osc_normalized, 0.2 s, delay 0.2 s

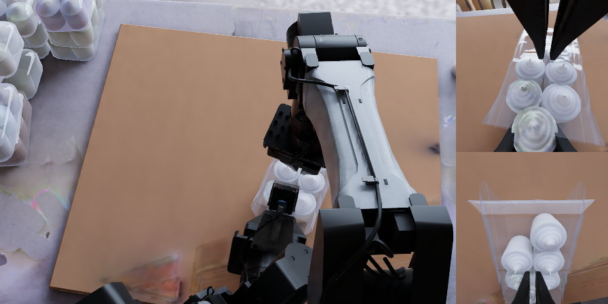R 391 -95 84, -1 0 -100, -31 -95 1, 8. L 322 -70 42, 85 -12 -52, -15 -99 -1, 35. Camera 54 -27 806, 43 5 -90, 11 -99 0

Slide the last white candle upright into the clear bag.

[0.000, 0.000, 0.000, 0.000, 0.000, 0.000, 1.00, -0.001, 0.002, 0.000, 0.000, 0.000, 0.000, 0.36]
